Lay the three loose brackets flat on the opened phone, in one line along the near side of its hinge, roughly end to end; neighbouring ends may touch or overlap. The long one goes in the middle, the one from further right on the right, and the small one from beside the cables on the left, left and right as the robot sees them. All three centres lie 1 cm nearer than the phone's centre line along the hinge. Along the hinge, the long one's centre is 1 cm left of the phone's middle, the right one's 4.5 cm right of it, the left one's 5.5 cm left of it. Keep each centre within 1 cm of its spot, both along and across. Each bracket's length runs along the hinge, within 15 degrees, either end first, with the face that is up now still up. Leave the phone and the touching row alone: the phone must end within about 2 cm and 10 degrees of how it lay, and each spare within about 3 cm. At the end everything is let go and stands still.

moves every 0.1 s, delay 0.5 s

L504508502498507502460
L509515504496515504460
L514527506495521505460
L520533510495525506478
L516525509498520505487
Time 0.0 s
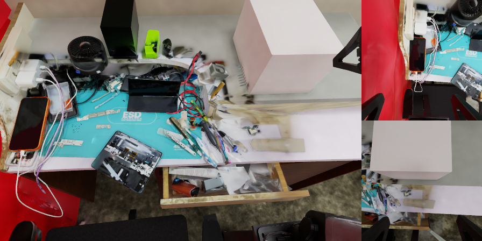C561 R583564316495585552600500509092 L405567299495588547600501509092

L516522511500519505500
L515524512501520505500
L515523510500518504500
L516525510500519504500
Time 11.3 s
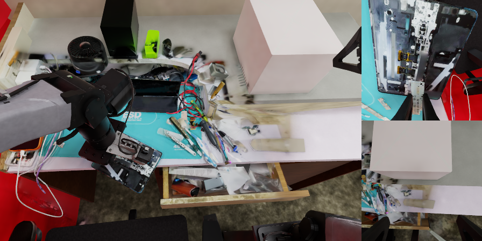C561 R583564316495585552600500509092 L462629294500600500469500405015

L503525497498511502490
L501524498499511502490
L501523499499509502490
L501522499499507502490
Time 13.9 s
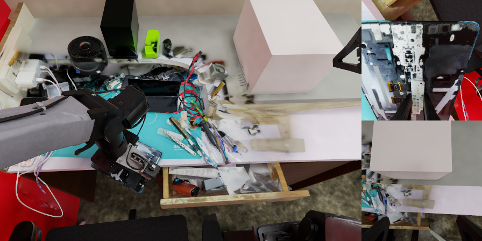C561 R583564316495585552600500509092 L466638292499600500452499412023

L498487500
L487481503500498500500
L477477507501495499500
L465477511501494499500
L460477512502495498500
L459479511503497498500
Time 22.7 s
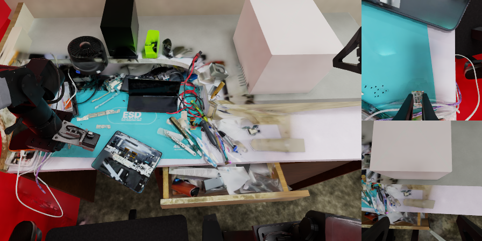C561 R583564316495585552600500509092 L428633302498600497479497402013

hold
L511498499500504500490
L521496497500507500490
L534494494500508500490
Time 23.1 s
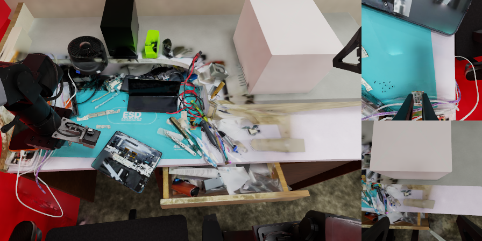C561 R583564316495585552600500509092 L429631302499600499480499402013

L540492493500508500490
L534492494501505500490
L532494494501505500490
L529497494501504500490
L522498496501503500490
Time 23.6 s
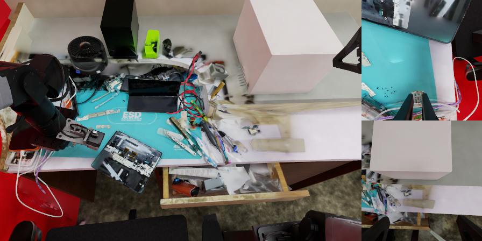C561 R583564316495585552600500509092 L434631302499600498475498403013

L520502498501504500490
L516505499500504500490
L514506500500504500490
L512510501500506500490
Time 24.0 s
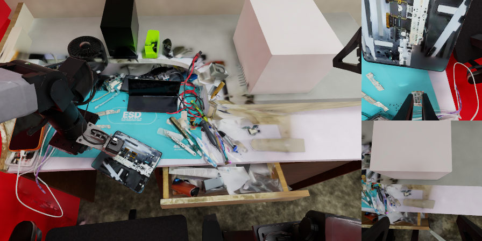C561 R583564316495585552600500509092 L446630299499600499466498406013

L508514503500506500490
L507516504500506500490
L505519504500507500490
L504521503500509500490
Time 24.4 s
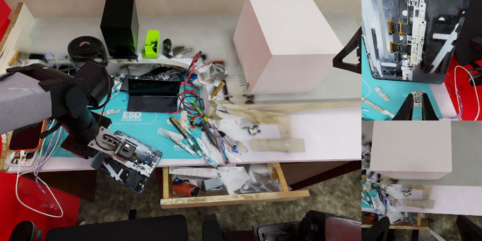C561 R583564316495585552600500509092 L453629297499600499461499408013

L502521501499509501490
L501522500498508501490
L500523500498506501490
L499521499498504501490
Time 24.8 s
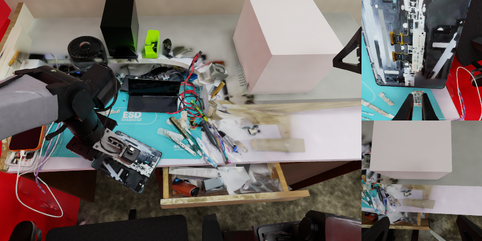C561 R583564316495585552600500509092 L455630297500600500458500409013

L499518499499503501490
L499515499499503501490
L499514499498503501490
L499514499498503501490
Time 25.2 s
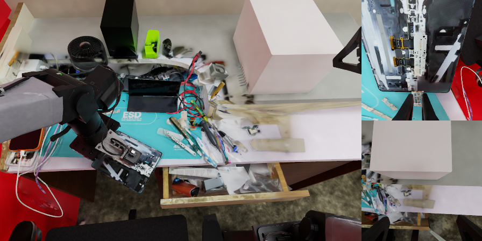C561 R583564316495585552600500509092 L456632298500600501453501412013

L499514499498503501490
L499512498498502501490
L499508499
L500503500
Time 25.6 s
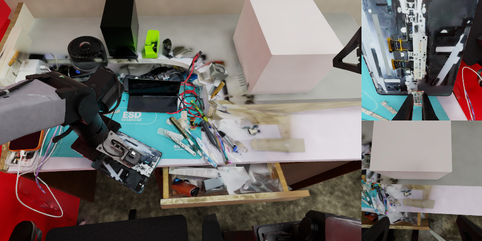C561 R583564316495585552600500509092 L456633298500600501452501412013

hold
hold
hold
hold
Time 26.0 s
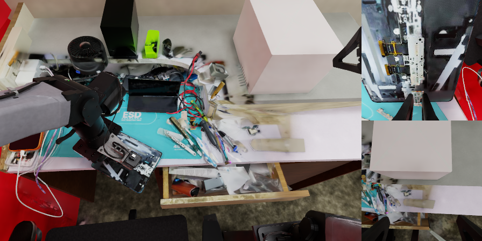C561 R583564316495585552600500509092 L456636298499600499451499413013

L499500499500500500519
L499500499500500500519
L499500500500500500516
hold
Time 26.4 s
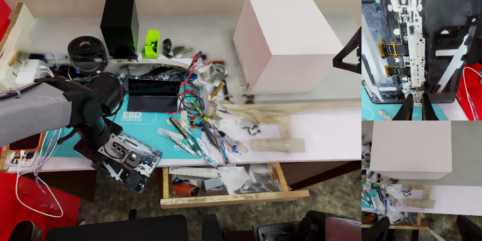C561 R583564316495585552600500509092 L456637298499600499450499413013

hold
hold
L500492502
L499485504
L494479514501494500500
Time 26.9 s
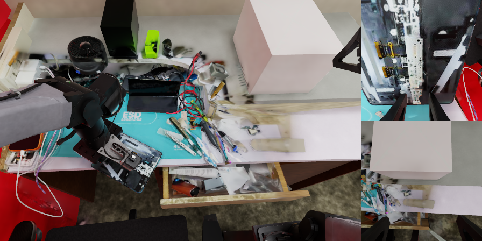C561 R583564316495585552600500509092 L456637297499600499450499413031

L490474524501488500500
L484478533500484500500
L481487532498483501500
L482495524496485502500
L485498518496485502500
L488498515497486501500
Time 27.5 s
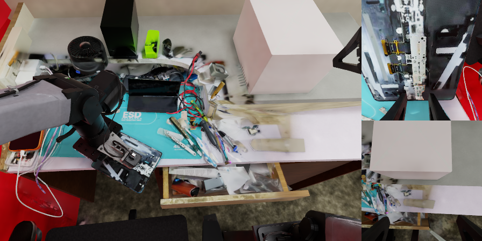C561 R583564316495585552600500509092 L456634300500600500451500413031

L489497514498486501500
L491497511498488501500
L492498509498488501500
L493499507498488501500
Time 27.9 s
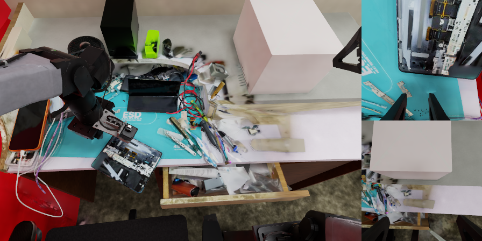C561 R583564316495585552600500509092 L451631311500600502463501407031

L493500507498487501500
L493500507498487501500
L494498507499489501500
L495498505499486500500
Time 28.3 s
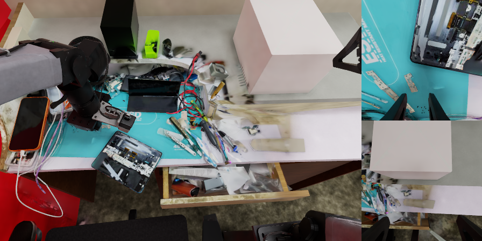C561 R583564316495585552600500509092 L449631316500600501473501404031

L495499504499482500500
L496499503499484500500
L497499503499488501500
L498497503499492500500
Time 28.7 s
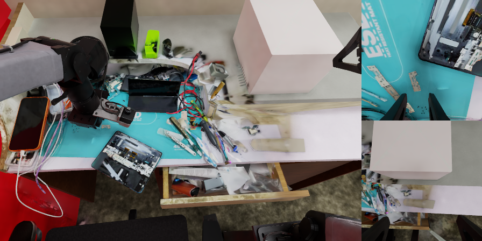C561 R583564316495585552600500509092 L448632318500600500481500402031

L498497503500495500500
L498496502500496500500
L498497502500496500500
L498497502500497500500
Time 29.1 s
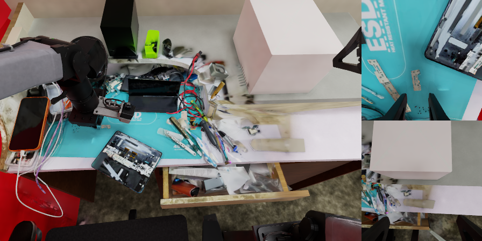C561 R583564316495585552600500509092 L447633318499600500492500400031

L498498501
hold
hold
hold
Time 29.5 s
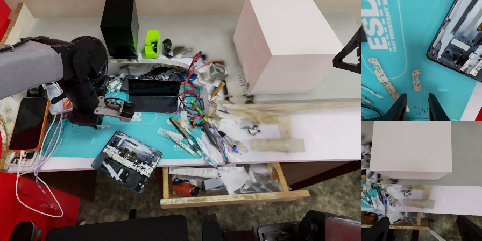C561 R583564316495585552600500509092 L447633319500600500495500400031

hold
hold
hold
L500506500
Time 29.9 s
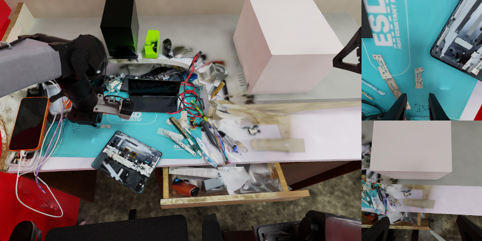C561 R583564316495585552600500509092 L447632319500600500498500400031

L500511500
L500511501
L500513501
L500514501
L499514500
L499515501
L500514501
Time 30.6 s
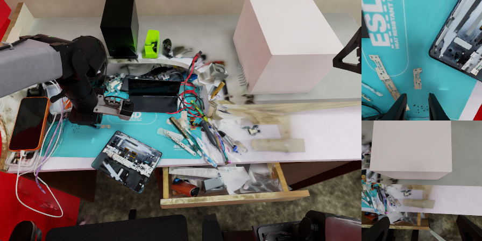C561 R583564316495586552600500509092 L446633319499600499498499400031

L500514501
L500513501
L500510501
L500508501
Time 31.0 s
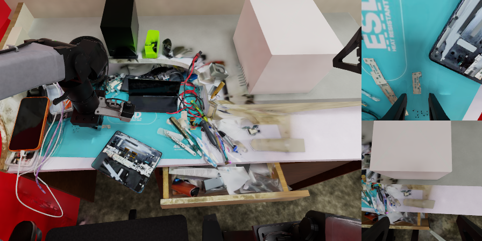C561 R583564316495586552600500509092 L446635319499600498498498400031

L500506501
L500506500
L500506500
L500506500
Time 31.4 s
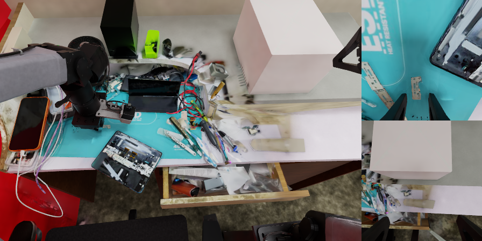C561 R583564316495586552600500509092 L446638319499600498498498400031

L500505500
L500503501
hold
hold
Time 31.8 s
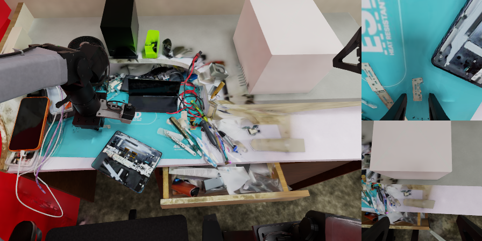C561 R583564316495586552600500509092 L446638319499600499498499400031

L500500501500500500469
L500500501500500500469
L500500500500500500488
L500500500500500500489
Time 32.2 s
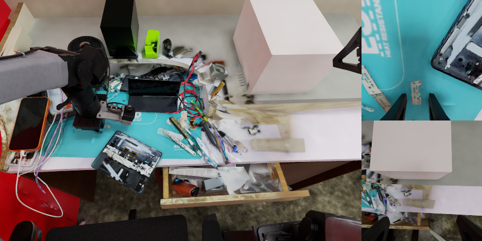C561 R583564316495586552600500509092 L446639319499600499498499400031

L500496499500500500489
L500492499500500500489
L506482494
L511472488
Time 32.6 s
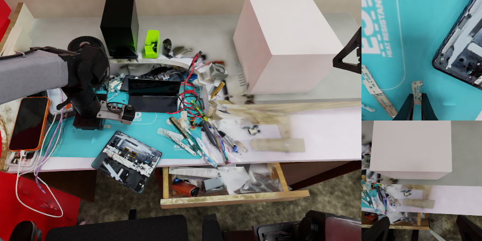C561 R583564316495586552600500509092 L446639319499600499498499400012

L510473488
L508473491
L506475496
L504476498
L504477499
L505477500503500499490
L505479501503500499490
L504486502
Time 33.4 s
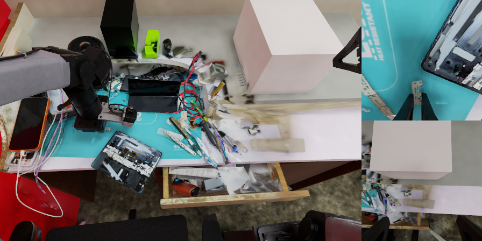C561 R583564316495586552600500509092 L447638316499600497498497400012

L501495500
L499501498
L500502499
L500502500
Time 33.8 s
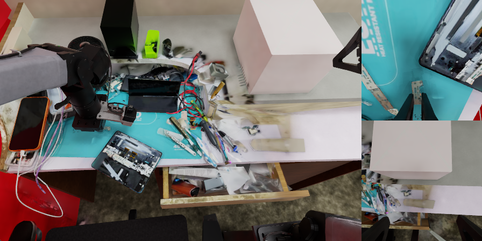C561 R583564316495586552600500509092 L448635316499600498498498400012

L500502500
hold
L500502500
hold
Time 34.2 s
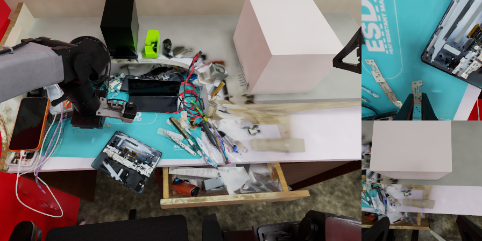C561 R583564316495586552600500509092 L449632316499600499498499400012

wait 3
L508500492500504500490
L516498483500508501490
L525496473500511500490
L529492469501511500490
L527491471502509500490
L527493472502507500490
L526496470501507500490
L525498471500506500490
L525499471501507500490
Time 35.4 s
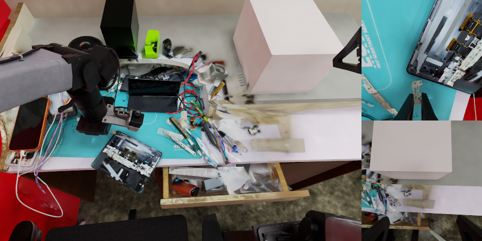C561 R583564316495586552600500509092 L454632310499600498490498401012

L524500473501508500490
L517501479501506500490
L515503484502506499490
L512505488502506499490
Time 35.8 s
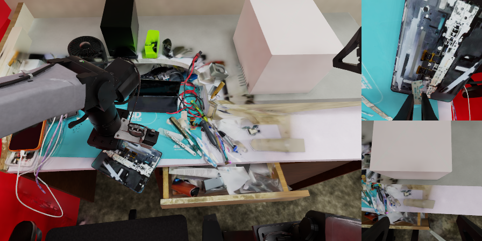C561 R583564316495586552600500509092 L464630301499600498479498402012

L511504491502506499490
L511506493502508498490
L508508496502508498490
L506509496502508499490
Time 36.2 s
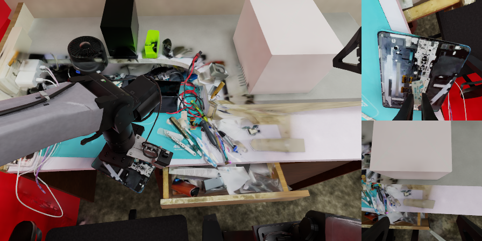C561 R583564316495586552600500509092 L472630292498600498469497405012

L506509498502510499490
L505510500502511499490
L503511501502511499490
L501512501501509499490
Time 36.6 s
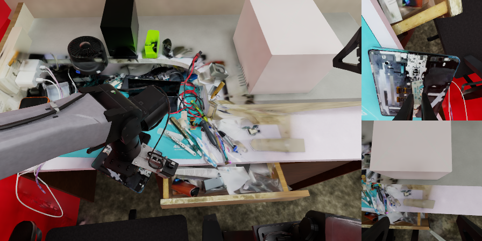C561 R583564316495586552600500509092 L475632288498600498463497407012

L501513501501506500490
L501511501501505500490
L501509501501504500490
L500509501500503500490
